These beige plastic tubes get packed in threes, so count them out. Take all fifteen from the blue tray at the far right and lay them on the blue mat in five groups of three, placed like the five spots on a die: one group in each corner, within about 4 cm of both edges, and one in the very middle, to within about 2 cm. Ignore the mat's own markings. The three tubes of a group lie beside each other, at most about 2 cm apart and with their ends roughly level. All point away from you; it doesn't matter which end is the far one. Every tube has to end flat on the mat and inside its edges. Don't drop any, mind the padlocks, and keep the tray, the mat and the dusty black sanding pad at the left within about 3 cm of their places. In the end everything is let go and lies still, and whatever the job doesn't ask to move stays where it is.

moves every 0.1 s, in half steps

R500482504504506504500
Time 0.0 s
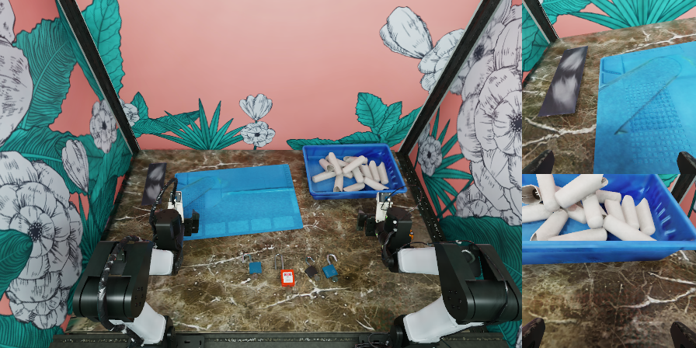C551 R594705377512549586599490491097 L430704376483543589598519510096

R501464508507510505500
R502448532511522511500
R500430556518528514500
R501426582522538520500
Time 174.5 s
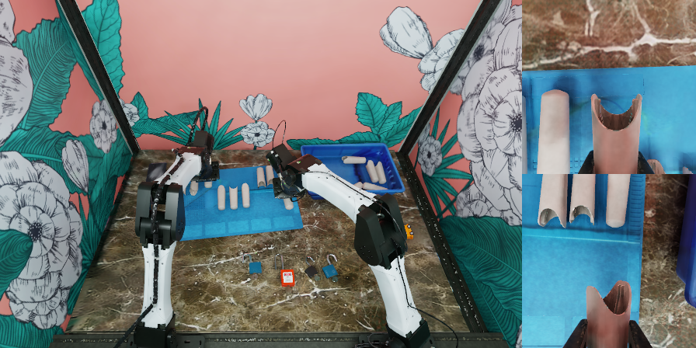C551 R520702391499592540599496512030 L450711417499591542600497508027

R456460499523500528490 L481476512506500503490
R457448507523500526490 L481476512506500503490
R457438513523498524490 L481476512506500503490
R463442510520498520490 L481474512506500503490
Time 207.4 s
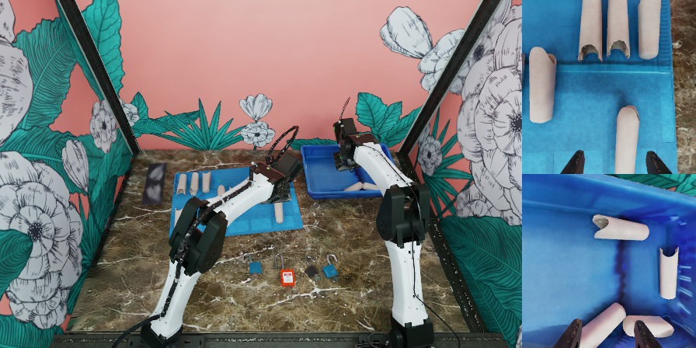C551 R582697422533582546593463499040 L511701389502588548599493510048

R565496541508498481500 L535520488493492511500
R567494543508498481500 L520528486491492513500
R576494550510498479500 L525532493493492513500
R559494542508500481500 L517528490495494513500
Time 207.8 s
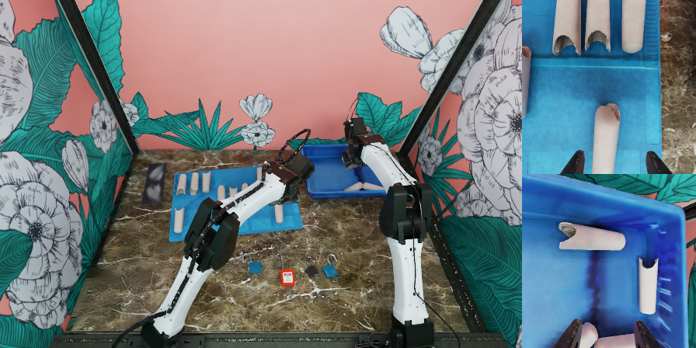C551 R592698427539579547590457498040 L517705389500590544599495511048

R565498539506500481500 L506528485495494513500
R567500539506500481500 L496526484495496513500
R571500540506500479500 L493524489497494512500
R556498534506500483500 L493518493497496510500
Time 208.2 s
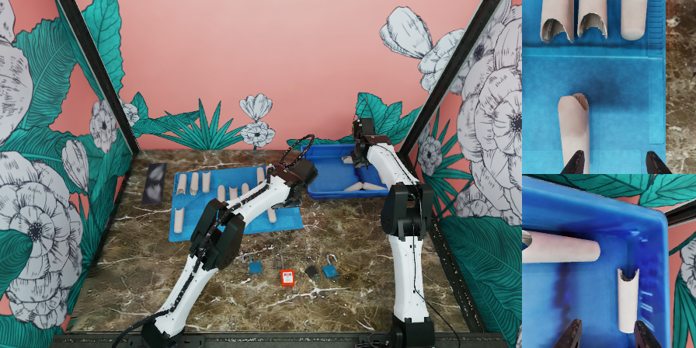C551 R602701432544576547587451498040 L518709388497591541599498512048

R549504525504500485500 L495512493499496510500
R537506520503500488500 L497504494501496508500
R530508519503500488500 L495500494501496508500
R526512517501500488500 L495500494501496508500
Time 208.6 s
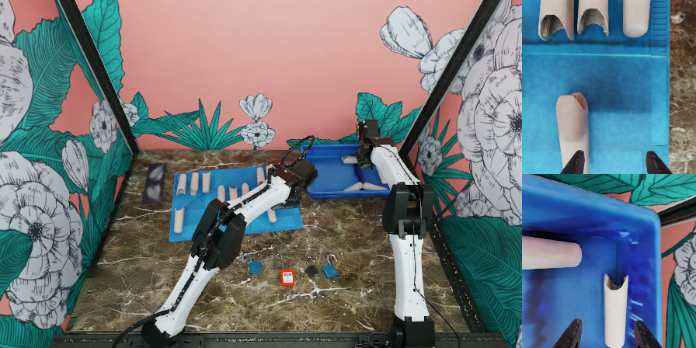C551 R607704434547575546585448499040 L518709388497591541599498512048

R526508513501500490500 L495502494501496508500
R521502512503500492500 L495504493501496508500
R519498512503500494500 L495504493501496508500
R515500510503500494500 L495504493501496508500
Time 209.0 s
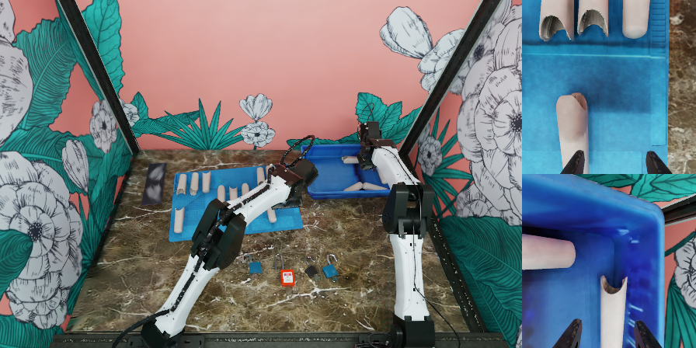C551 R610706434548575546584446500040 L518709388497591541599498512048

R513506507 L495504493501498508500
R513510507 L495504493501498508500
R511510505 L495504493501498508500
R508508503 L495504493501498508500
